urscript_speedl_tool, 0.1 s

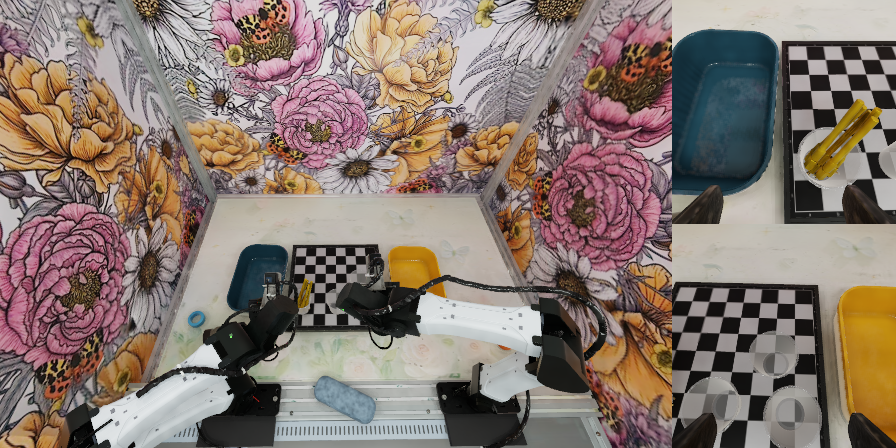R 96 700 363, -3 65 76, 100 -1 4, 83. L -151 733 335, 1 61 79, 100 -1 0, 74. Camera 879, 0 77 64, 100 -1 0

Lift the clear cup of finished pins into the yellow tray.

speedl(in_tool([-0.019, -0.055, -0.003, 0.00, 0.00, 0.00]), a=5) # right
rq_move(23) # right
speedl(in_tool([0.055, -0.084, -0.020, 0.08, -0.04, -0.13]), a=5) # left
rq_move(50) # left
